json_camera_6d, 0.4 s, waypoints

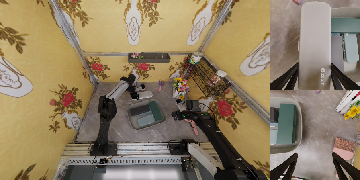R 358 196 695, -8 19 98, 97 -22 12, 89. L 19 54 812, 44 52 73, 23 72 -66, 75. Camera 800, -1 -65 -76
{"right": {"position": [0.358, 0.196, 0.695], "rotation": [-0.234, -0.958, 0.165, 0.969, -0.217, 0.116], "gripper": 0.089}, "left": {"position": [0.019, 0.054, 0.812], "rotation": [0.867, -0.457, -0.201, 0.227, 0.719, -0.657], "gripper": 0.075}}

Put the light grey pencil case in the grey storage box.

{"right": {"position": [0.358, 0.197, 0.695], "rotation": [-0.234, -0.958, 0.165, 0.969, -0.217, 0.116], "gripper": 0.090}, "left": {"position": [0.010, 0.122, 0.706], "rotation": [0.847, -0.487, -0.215, 0.261, 0.732, -0.629], "gripper": 0.034}}
